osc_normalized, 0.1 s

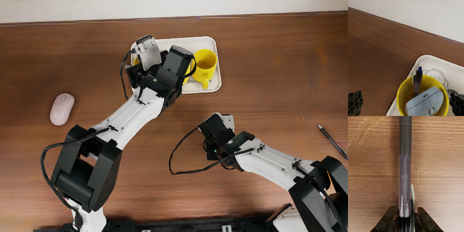R 248 -118 23, 32 -4 -95, 1 -100 5, 13. L 471 115 179, 76 45 -48, 47 -88 -7, 77. Camera 24 31 907, 35 -1 -94, -3 -100 -1

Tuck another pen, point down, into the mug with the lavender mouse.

[0.014, 0.004, 0.043, -0.080, 0.033, 0.091, 1.00, -0.020, 0.032, 0.020, -0.004, 0.056, -0.033, -1.00]
